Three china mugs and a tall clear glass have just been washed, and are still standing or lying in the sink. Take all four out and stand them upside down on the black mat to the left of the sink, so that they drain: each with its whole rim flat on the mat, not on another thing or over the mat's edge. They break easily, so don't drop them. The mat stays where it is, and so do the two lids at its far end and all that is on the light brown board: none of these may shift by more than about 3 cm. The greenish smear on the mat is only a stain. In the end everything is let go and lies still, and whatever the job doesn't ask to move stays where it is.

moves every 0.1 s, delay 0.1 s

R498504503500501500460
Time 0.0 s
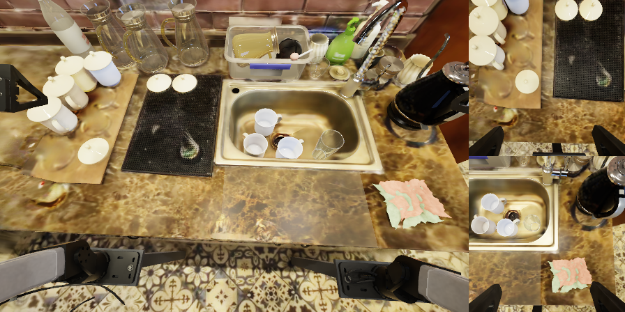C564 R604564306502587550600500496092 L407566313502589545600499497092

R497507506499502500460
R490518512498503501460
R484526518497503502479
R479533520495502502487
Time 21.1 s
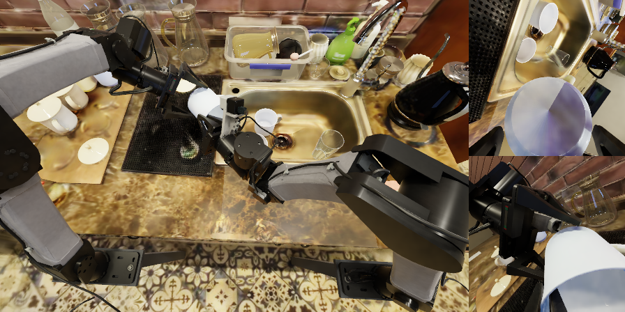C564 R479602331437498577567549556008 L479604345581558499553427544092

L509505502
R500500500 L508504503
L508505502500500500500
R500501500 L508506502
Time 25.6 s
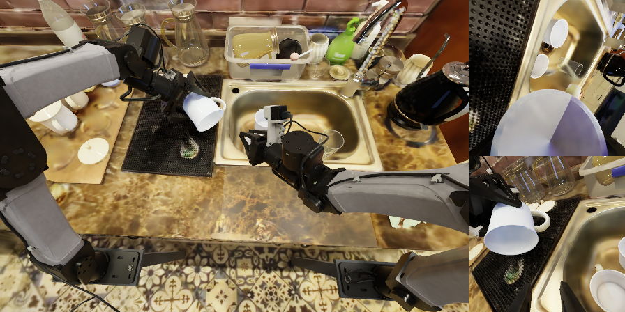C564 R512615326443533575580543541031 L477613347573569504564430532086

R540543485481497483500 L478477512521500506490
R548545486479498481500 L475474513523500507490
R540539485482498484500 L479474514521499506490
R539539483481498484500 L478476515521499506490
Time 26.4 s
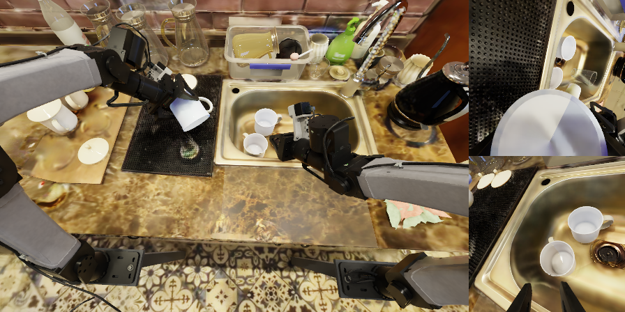C564 R534626329456559568590534529031 L468613348564575518573434515086

R539522488482499486500 L473474518526500510490
R540521488481499487500 L471474520528500511490
R542522486479499486500 L469474522530500512490
R533518485482499489500 L474475519526500510490
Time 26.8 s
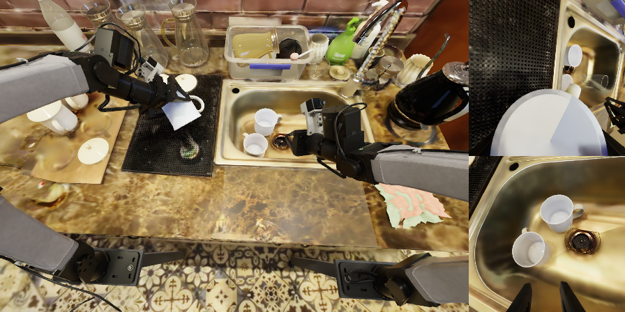C564 R546630332466570562594526522031 L461612348558577528579439502086

R532520484481499488500 L472473522528500511490
R533525481478499488500 L470471524531500512490
R537526483477500487500 L466471525533501514490
R541529484476502486500 L464469527535500516490
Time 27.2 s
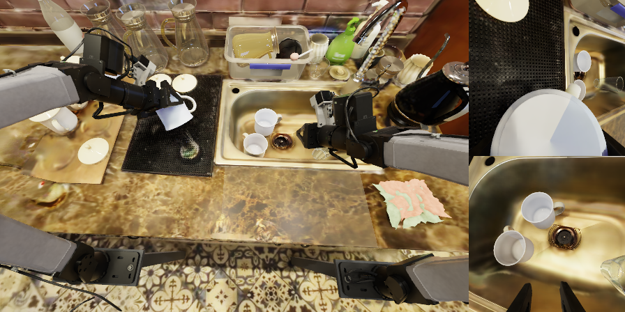C564 R555629336473577558596520518031 L455613349551577539585448490086

R537532478475501486500 L465467530536500516490
R534532476474501486500 L466467529536500516490
R534529476475501487500 L468468529534500515490
R534527476476502487500 L470467529533500515490
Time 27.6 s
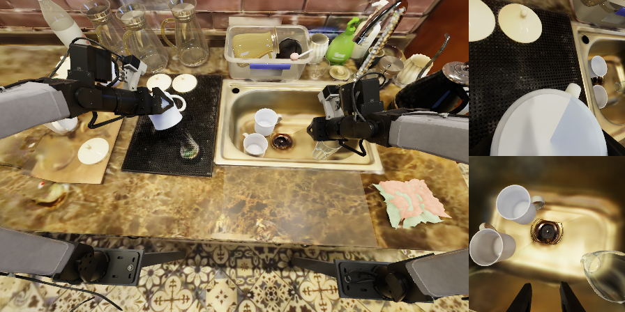C564 R564632339482585550598513514031 L447614350543574552590463478086

R533526474476502487500 L472467530532499514490
R531526472475502486500 L473466530532499514490
R529526472474502486500 L475466530533498514490
R529526470473502485500 L475466530534498514490
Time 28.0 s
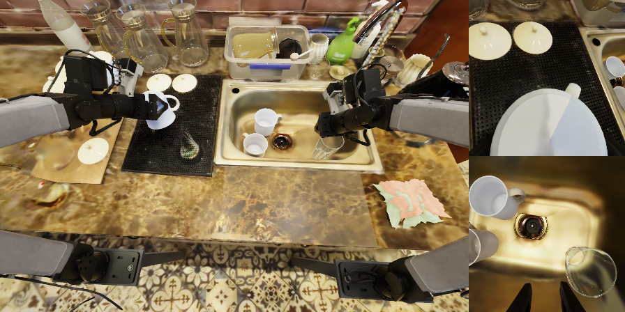C564 R571634341491590542599506510031 L441616353538569562592478469086

R523527471476502488500 L480469526529497511490
R518526470479501491500 L483470524525496508490
R514525470482500493500 L485471522521496506490
R512522472483500494500 L487473520518495504490
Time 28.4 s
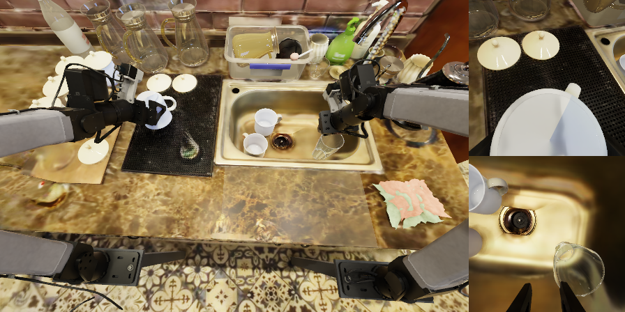C564 R575637342498594534600499508031 L439618354534564569593490464086

R511519475485500495500 L487477518516495503490
R510518476486500495500 L487479518514495503490
R510519476486500495500 L487482517514495503490
R510519476486501496500 L487484517513495503490
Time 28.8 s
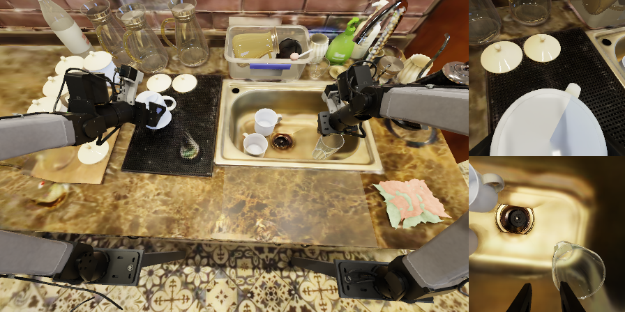C564 R576639342499595532600498508031 L439618354533561572593493463086

R510518476486501496500 L487484516512495503490
R510516475486501496500 L488483517511495502490
R510515475487501496500 L488481518511494502490
R510515474487500496500 L488481518511494502490
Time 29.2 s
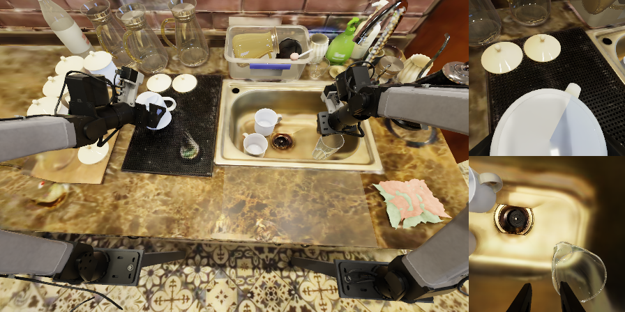C564 R576639343500595532600498508031 L438619354533561572592494462086

R510515473486500496500 L488481517511494502490
R509515474487500496500 L488481517511495502490
R506512476488500497500 L490482516510495501490
R503507481491500498500 L492485513508497501490
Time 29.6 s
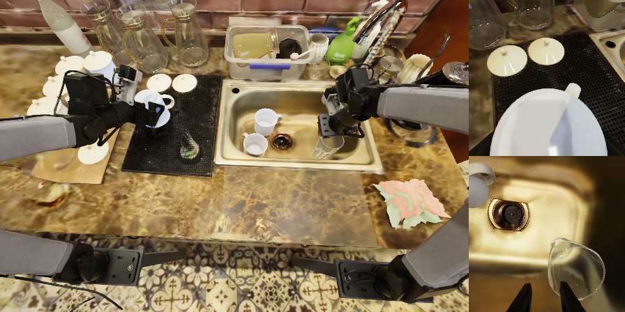C564 R577642340502596527600496507031 L436618356530559575594497465086

R502504486494500499500 L496488510507498500490
R501502490496500500500 L499491506505499500490
R500501494 L501493504
R500501497 L501497501
